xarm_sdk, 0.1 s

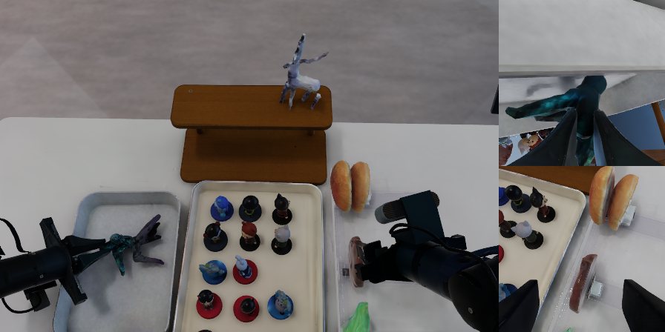R 292 -162 192, 54 30 -78, 36 -93 -11, 59. L 322 306 58, 54 -60 -59, 82 53 22, 12. Camera 5 -12 866, 52 7 -85, 6 -100 -4
right.set_servo_cartesian([292.1, -161.7, 192.3, -171.9, -37.6, 16.3])
right.set_gripper_position(499)
left.set_servo_cartesian([321.5, 305.9, 57.8, 159.5, 50.9, 106.6])
left.set_gripper_position(100)

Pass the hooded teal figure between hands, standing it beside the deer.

right.set_servo_cartesian([292.5, -130.0, 199.1, -156.7, -40.5, 2.1])
right.set_gripper_position(487)
left.set_servo_cartesian([311.6, 315.5, 89.3, 159.3, 51.6, 106.5])
left.set_gripper_position(0)
